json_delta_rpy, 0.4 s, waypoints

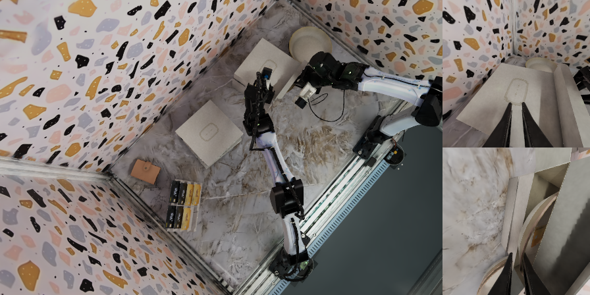R 396 -247 123, 53 12 -84, 82 19 54, 17. L 502 -157 178, 31 -89 -34, -94 -34 1, 16. Camera 367 282 1164, 10 -13 -99, -79 -62 0

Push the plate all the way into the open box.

{"right": {"position": {"x": -18.3, "y": -4.6, "z": 43.3}, "rotation": {"roll": -0.1, "pitch": -1.1, "yaw": 0.0}, "grip": 0.19}, "left": {"position": {"x": 1.9, "y": 3.6, "z": -46.8}, "rotation": {"roll": 1.7, "pitch": 0.9, "yaw": 1.7}}}
